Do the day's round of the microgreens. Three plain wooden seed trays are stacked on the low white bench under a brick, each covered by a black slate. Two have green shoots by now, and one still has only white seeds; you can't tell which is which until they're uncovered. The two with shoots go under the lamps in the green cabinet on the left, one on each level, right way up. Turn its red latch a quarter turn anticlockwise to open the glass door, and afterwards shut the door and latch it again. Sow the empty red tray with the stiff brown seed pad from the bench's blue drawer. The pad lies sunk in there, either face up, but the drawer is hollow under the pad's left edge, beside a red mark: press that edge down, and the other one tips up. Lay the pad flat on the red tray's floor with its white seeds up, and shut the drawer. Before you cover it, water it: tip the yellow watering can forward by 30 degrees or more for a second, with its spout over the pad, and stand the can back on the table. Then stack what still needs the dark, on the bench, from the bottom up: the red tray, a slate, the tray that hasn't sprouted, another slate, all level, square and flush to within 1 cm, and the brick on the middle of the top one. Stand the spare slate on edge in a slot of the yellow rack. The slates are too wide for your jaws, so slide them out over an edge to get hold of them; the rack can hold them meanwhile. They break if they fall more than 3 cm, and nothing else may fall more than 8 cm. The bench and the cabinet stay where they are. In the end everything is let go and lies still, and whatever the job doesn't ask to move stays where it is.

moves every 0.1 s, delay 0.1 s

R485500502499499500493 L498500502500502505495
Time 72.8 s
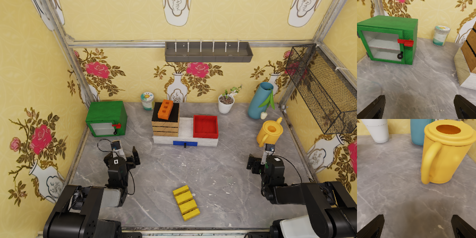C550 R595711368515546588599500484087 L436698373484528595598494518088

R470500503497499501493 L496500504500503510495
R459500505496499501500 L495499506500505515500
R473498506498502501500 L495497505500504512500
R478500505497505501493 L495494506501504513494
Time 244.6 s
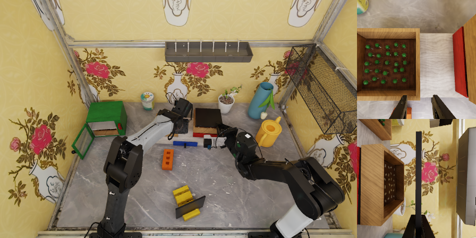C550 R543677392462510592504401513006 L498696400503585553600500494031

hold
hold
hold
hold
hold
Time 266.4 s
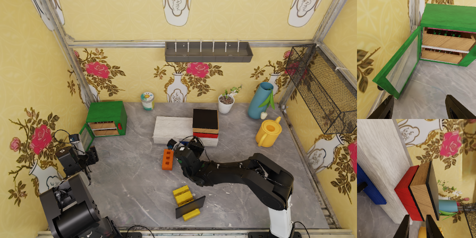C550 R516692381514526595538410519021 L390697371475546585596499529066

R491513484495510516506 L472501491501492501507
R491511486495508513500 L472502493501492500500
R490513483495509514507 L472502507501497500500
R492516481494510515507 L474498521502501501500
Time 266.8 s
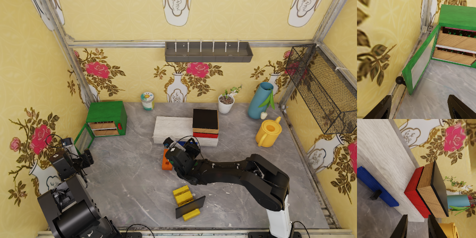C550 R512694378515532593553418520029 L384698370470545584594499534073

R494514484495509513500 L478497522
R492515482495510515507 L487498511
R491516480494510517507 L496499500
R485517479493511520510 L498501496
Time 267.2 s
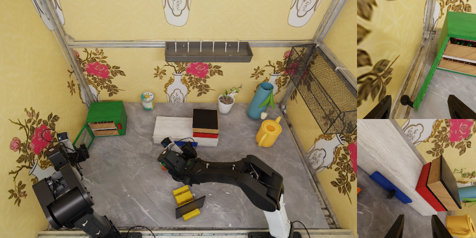C550 R507696375518539591568428517039 L379697377471543585594499533073

R484518477492511521507 L498502496
R484519476491512522510 L498502496
R485520475491512522507 L498502496
R486521475491512522510 L498502496
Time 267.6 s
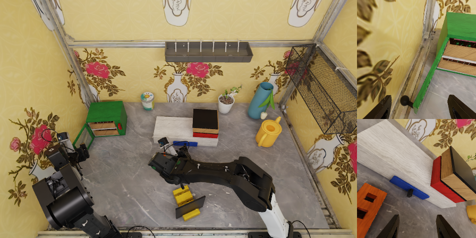C550 R499700370515549586586451512053 L378697376471543586594499533073

R486521475490512521506 L499502497
R485520475490512522509 L500502498
R484519476491512522507 L501502498
R484518475491512522510 L501502498
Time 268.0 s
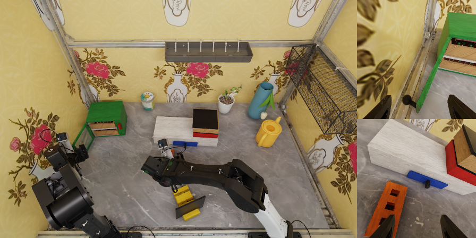C550 R492704364511558581596474505065 L378697376471543586594499533073

R482518475491512522507 L501502498
R483519478491512521510 L501502499
R484519480491511519507 L501502499
R491516485493508513500 L501502499
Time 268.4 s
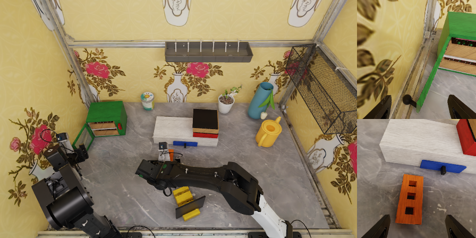C550 R485707360506565576600496496076 L378697376471543585594499533073

R497516493495505507500
R502515499497503502500
R503516503
R503516504498502500500
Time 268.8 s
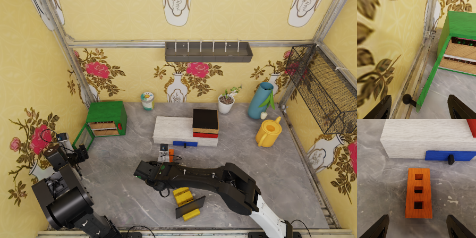C550 R484710359504567574600502493076 L378697376471543585594499533073

R504515505
R504513506
R504512505
R503512504
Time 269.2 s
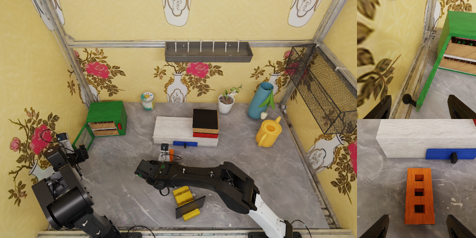C550 R484712361504567574600503492076 L378697376471543585594499533073

R503510502
R504509500
R504507499
R504507498
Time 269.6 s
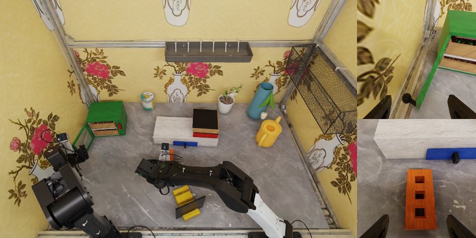C550 R484713362504567574600504491076 L378698376471544585594499533073

R504507498
R505507498499500497500
R504507498
R504506498
R504505498
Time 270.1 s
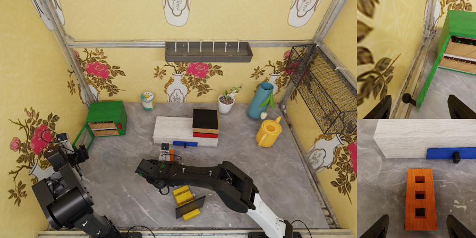C550 R484714362504567574600503491076 L378698376471544585594499533073

R504503498
R504502498
R503502499
hold
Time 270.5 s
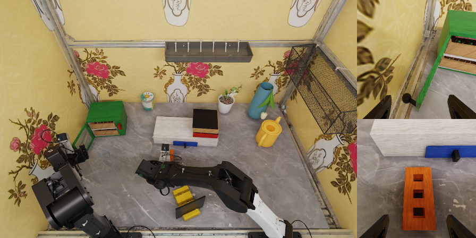C550 R485715362506568573600502491076 L378698376471544585594499533073

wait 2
R500503505 L508499511500506500500
R501507511 L516499522500512500500
R501513516501500501500 L525499525500515500500
R500516519 L532499526500517500500
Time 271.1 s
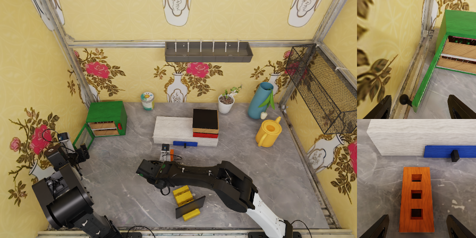C550 R486716364506568573600500491076 L381697379476544587596499527073

R498517520 L540500515500516500500
R495516519 L544501507500514500500
R494509513501498503500 L548500504500514500500
R493503508502498503500 L551498504500514500500
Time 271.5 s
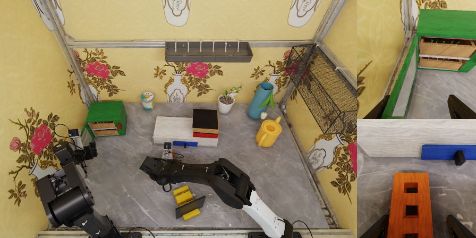C550 R488723369508568573600499491076 L395698381489544589599499512073

R492498504502499503487 L549496510501515500500
R492497502501499503487 L548497514501515500500
R494497502501500503480 L545498520501515500500
R494497503501500503486 L543499524501515500500
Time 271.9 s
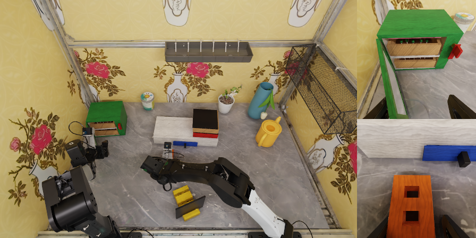C550 R487723370506568574600500491054 L410698385502544590600499498073

R496498502501500502479 L536498532501514500500
R497498502501500501486 L530498539501512500500
R500483499501500501489 L521496540502510500500
R503469497501500501489 L515497536502508500500
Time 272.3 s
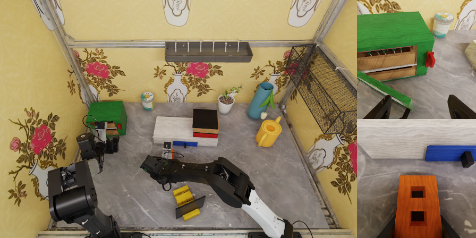C550 R486723370505567574600501492048 L419698394512544589599499487073

R505455495501500501489 L511498533502506500500
R505455497 L508498524501505500500
R508443499502501502490 L507498521501504500500
R509431503504501505490 L505499520501503500500
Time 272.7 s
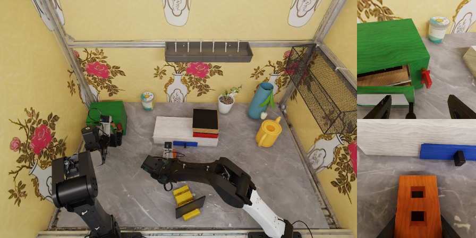C550 R490721367510570570600494492048 L420698401515543589599499484073

R510421506505501507490 L505500522501504500500
R504427507506501509490 L505501517501503500500
R511430511507501508490 L505501511
R518435513506501507490 L505501507
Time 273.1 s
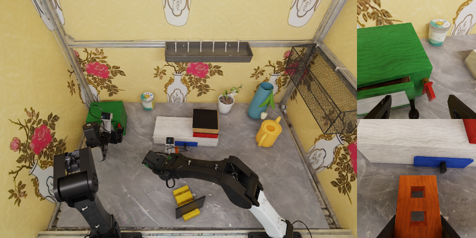C550 R492709368508570571600497492048 L421698404516543589599500483073

R525436514505501505490 L504500507
R531434515505502505490 L504500507
R532433515506501505490 L504500506
R532436513505501505490 L503500504
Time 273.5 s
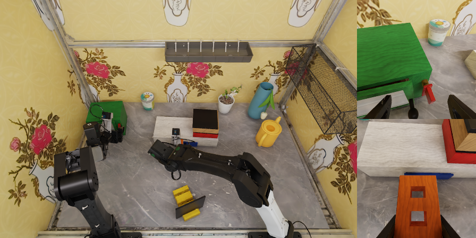C550 R500698372508570571600498491048 L421698406516543589598500482073

R522448508505500504490 L502499502
R522450508505500504490 L501498501
R524449508505500504490
R529443510505500505490
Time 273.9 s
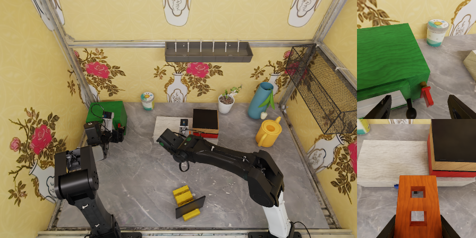C550 R508689375509570571600496491048 L422698406517543589598499481073

R523447508505500505490
R525445511506500506490
R525446513506500505490
R526444514506500506490
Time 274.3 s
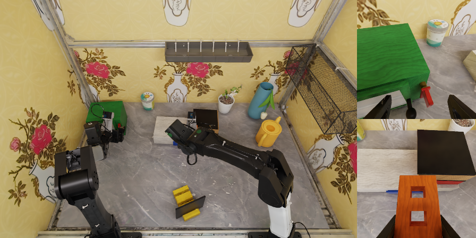C550 R515683378510571570599496490048 L422698406517543589598499481073

R526441522507500506490
R526438529508500507490
R521441528509499508490
R517449532509499507490
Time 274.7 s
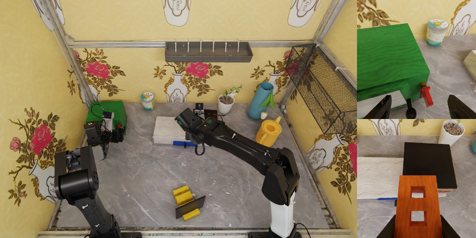C550 R524676386511571569599495488048 L422698406517543589598499481073

R514457535508498506490
R511459538509498507490
R509469543508499506490
R507479541507499504490
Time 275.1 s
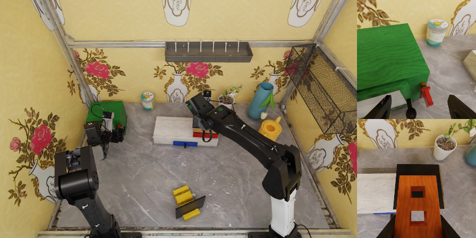C550 R531670396510570570599498488048 L422698406517543589598499481073

R502481538506498504490
R500479531506498505490
R498474521507498505490
R498476513508499506490
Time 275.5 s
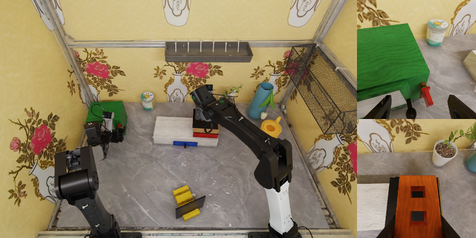C550 R533673406511572569599496488048 L422698406517543589598499481073

R497480509508499505490
R497484509508499506490
R497486510509500506490
R498486510509500506490
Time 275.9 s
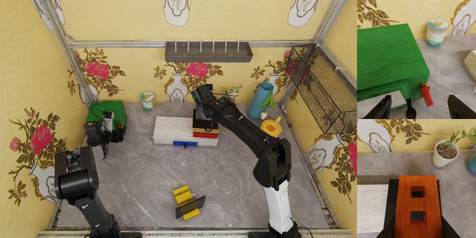C550 R533676406511573568599495489048 L422698406517543589598499481073

R497481511510500506490
R497478512511500507490
R497477512511500507490
R497475511510501507490
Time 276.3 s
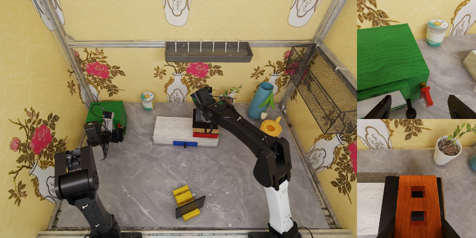C550 R533679407511573568599495490048 L422698406517543589598499481073

R497472510510501507490
R496470510511501507490
R496470510511501507490
R496470510511501507490
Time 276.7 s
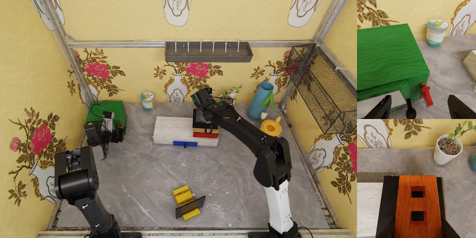C550 R533679407510572568599495490048 L422698406517543589598499481073

R496470509510501507490
R497472508509501506490
R499474506508501505490
R500476504507500504490
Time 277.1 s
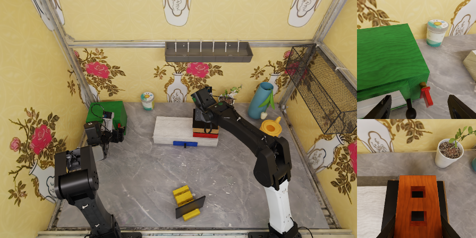C550 R532678409509570571599498490048 L422698406517543589598499481073

R500479502505500504490
R501485501504500502490
R500494500
R499503500
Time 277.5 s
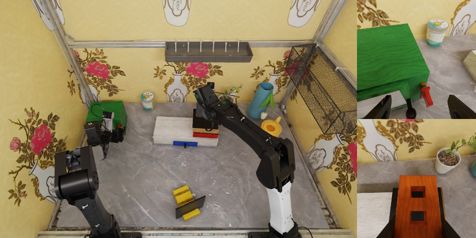C550 R532671410506566575599503489048 L422698406517543589598499481073

R500507499
R500507499
R500507499
R500506499
R500506499
R500506499
R500506499
R501506500
R501504500
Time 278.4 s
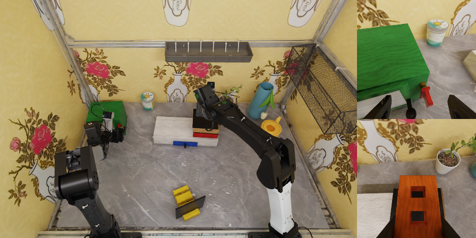C550 R532671410507566575599502489048 L422698406517543589598499481073

R501504500
R500504500
R499516500 L496494487
R498528500499500498490 L492488474
R498525500 L493490475
R496521501 L495500471500498498493
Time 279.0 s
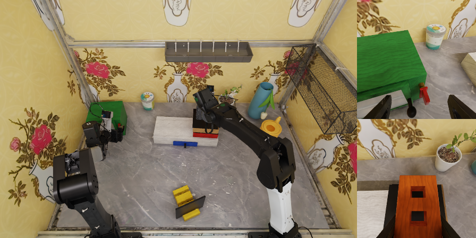C550 R534680408509569572599498489048 L421690403516538591598503481073

R493517504504500501490 L501514470500496497493
R493520504504499501490 L509525469503494495476
R493520503503499501490 L511520476509491495480
R492513504504499502490 L509512488513488496473
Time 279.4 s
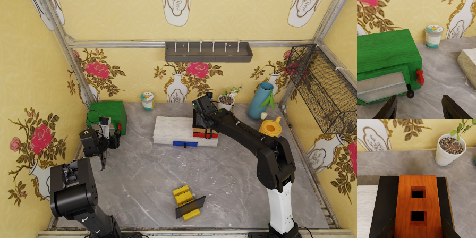C550 R534687408510569572599497489048 L422695394513535593599502485047

R492509505504499502490 L509508495516488496483
R494508503 L502508512512489496491
R495508500 L496512522507491496500
R496508498499499500514 L493507519504493497500
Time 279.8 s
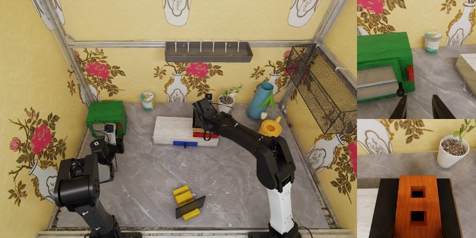C550 R533687410509565575599500489048 L427697396508523597600502491031

R496509498498499500508 L493503512502495497500
R496509497498499500505 L495505502500496497500
R497512495496499499500 L497511499498497497500
R497513494496499499500 L498513498497498497500
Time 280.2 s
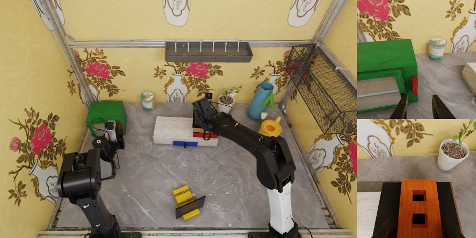C550 R532686411508563577599501488056 L425694399505517598600502494031

R498513494496499499500 L499514498496498497500
R500512495496499499500 L499515498496499497500
R500510496496499499518 L500513498496499498500
R500508497497499499518 L500509498497500499500
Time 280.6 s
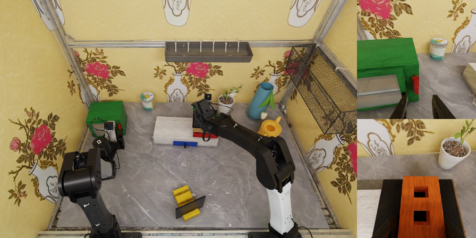C550 R532688410508564576599500489064 L425697399504519598600500496031

R499507498497499500510 L500505498
R499505499 L500504498
R499504500 L501504498
R500502501 L501504498
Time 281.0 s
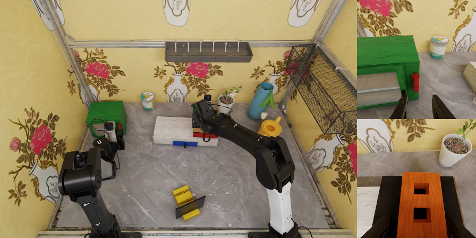C550 R532689409508566575599500490073 L425697399504519598600500496031

R499489493 L500504498
R498477485 L500503498
R499476484 L500502499
R499464478
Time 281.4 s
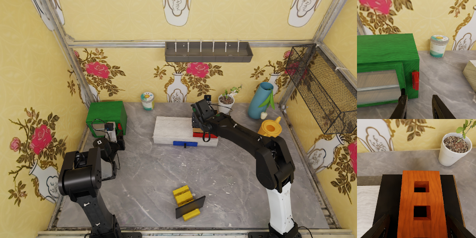C550 R531689407508567573599499490073 L425698399504521598600500496031

R500454476
R501449478504501501500
R501446481506501503500
R503449484507502503500
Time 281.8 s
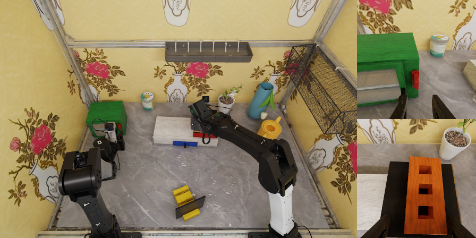C550 R529682400507570571600497493074 L425698399504521598600499496031

R505454486507503502500
R506458489507503502500
R506461491507503502500
R506461493507503502500
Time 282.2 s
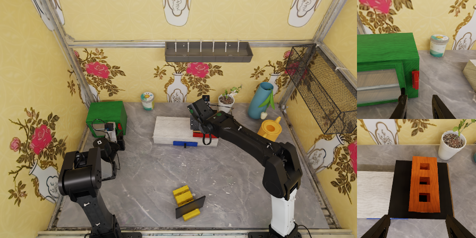C550 R529679396507570571600497493074 L425698399504521598600499496031

R506462494507503503500
R505461494507503503500
R505461494508503503500
R505461495508503503500
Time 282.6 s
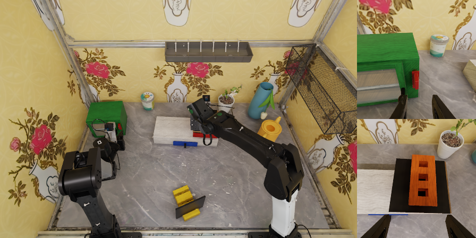C550 R529677394508571570600497492074 L425698399504521598600499496031

R505464497508503503500
R506466499508503503500
R506468500508503503500
R506468500508503503500
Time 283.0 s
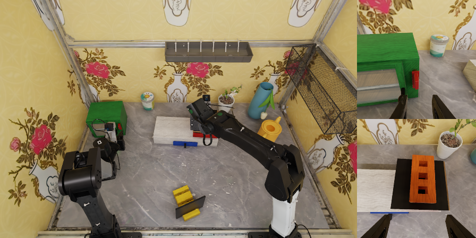C550 R529676393508570571600497492074 L425698399504521598600499496031

R505468500508502503500
R504471500507502503500
R502480501505501502500
R501492501
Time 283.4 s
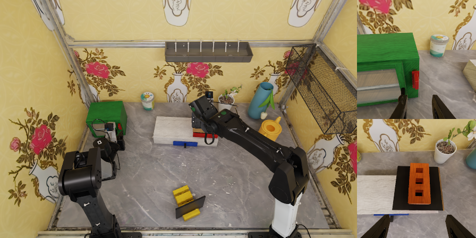C550 R530667393507565575600501490074 L425698399504521598600499496031

R500503501
R499507501
R499506501
R499506501
R499506501
R499506501
R499506501
R499506501
R499506500
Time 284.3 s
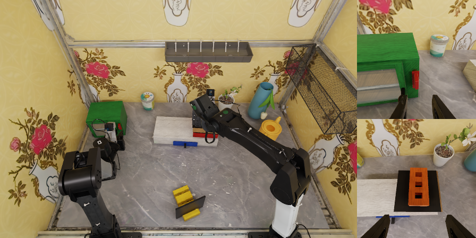C550 R530666394507565576599501490074 L425698399504521598600499496031

R499506500
R499506500
R499504500
R499504500
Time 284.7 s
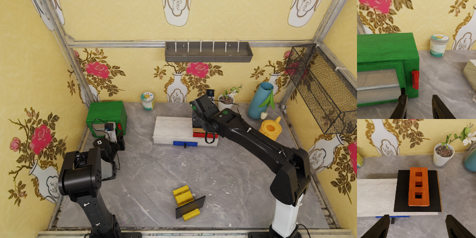C550 R530667394508565576599500490074 L425698399504521598600499496031

R499502500
hold
hold
hold
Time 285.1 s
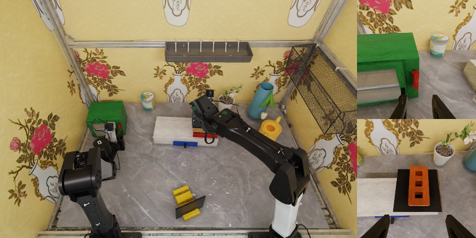C550 R530668394508565575599500490074 L425698399504521598600499496031

hold
L500501507
L499502515500499500500
L498503522
L498500527
L499499520
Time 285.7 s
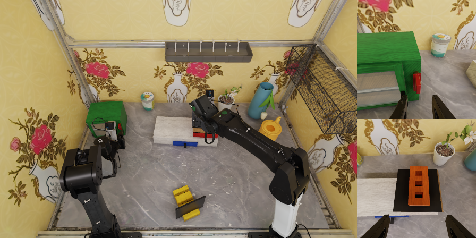C550 R530668394508565575599500490074 L425699403504521598600500496031

L500500511
L501501505500499500489
L501501504500500500489
L501500504500500500494
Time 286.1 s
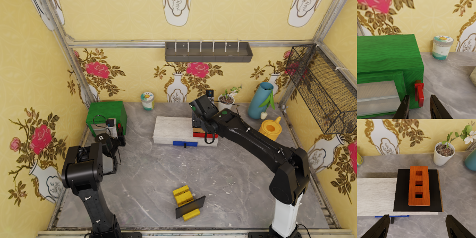C550 R530668394508565575599500490074 L424700405503521598600500497020

L501499504
L501498504
L501499503
L501500501500500500490
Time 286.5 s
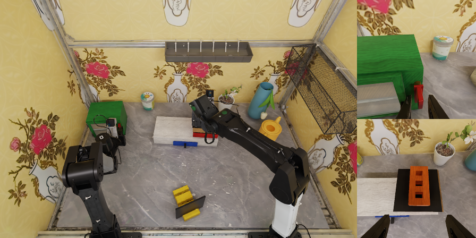C550 R530668394507565575599500490074 L425699406503520598600500497018

L500501500500500500490
L500501500500500500494
hold
hold
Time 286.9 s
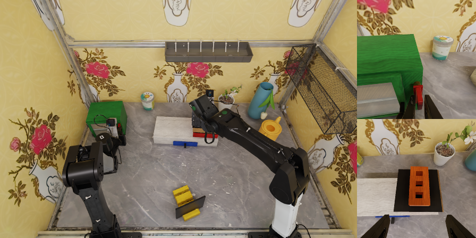C550 R530667394507565575599500490074 L425700406503520598600500497010

hold
L500499500501504521500
L500499500501509543500
L500499500501512561500
L500498500501514571500
